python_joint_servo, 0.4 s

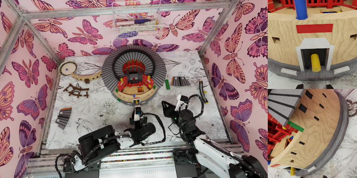R joints 22 61 8 33 -2 47, 287 -180 122, 86 38 -35, 3 -71 -70, 19. L joints -70 120 50 32 -66 -35, 281 -19 59, 96 2 -27, 1 -100 -2, 24. Camera 25 7 869, 44 -2 -90, -6 -100 -1
right.servo_j([0.390, 1.057, 0.134, 0.584, -0.027, 0.827])
right.gripper.move(0.019)
left.servo_j([-1.226, 2.098, 0.872, 0.556, -1.149, -0.605])
left.gripper.move(0.024)

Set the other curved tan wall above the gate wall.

right.gripper.move(0.020)
left.servo_j([-1.158, 1.922, 0.751, 0.386, -1.007, -0.645])
